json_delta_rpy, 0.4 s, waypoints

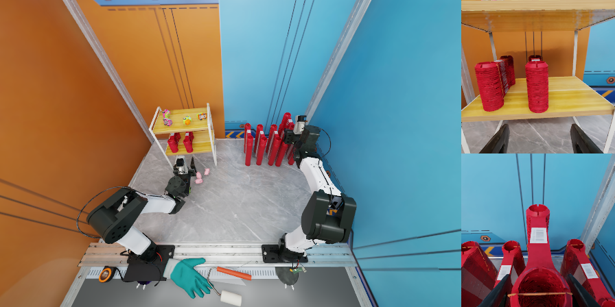R 516 -385 303, 98 -3 -22, -3 -100 1, 56. L 400 174 201, 99 7 12, 7 -100 -1, 58. Camera -54 -62 794, 64 0 -77, 0 -100 0

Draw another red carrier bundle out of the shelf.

{"right": {"position": {"x": -111.5, "y": 13.1, "z": 4.2}, "rotation": {"roll": 0.7, "pitch": 2.4, "yaw": -0.1}}, "left": {"position": {"x": -0.1, "y": 0.1, "z": -0.1}}}
